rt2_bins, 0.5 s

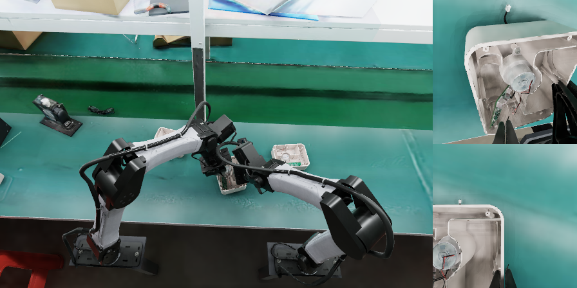R 289 -111 48, 47 15 -87, 30 -95 0, 3. L 263 -39 73, -12 -35 -93, 28 -91 30, 0. Camera -100 -19 884, 51 1 -86, 4 -100 1

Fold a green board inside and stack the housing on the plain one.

0 128 128 128 128 128 128 255 126 132 118 128 128 127 255
